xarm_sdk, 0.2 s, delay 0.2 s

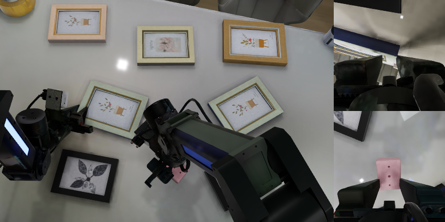R 304 -51 69, -4 4 -100, -75 66 6, 36. L 457 194 18, 75 -37 -54, 26 93 -28, 23. Camera 153 -13 846, 35 -3 -94, 2 -100 4
right.set_servo_cartesian([303.7, -51.5, 69.4, 176.8, 0.2, -131.1])
right.set_gripper_position(365)
left.set_servo_cartesian([457.5, 194.2, 17.7, -153.0, 52.3, -173.5])
left.set_gripper_position(237)

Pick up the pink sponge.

right.set_servo_cartesian([349.0, -52.5, 68.2, 176.3, -0.1, -147.5])
right.set_gripper_position(242)
left.set_servo_cartesian([435.4, 126.1, 22.5, -149.6, 52.1, -166.4])
left.set_gripper_position(0)
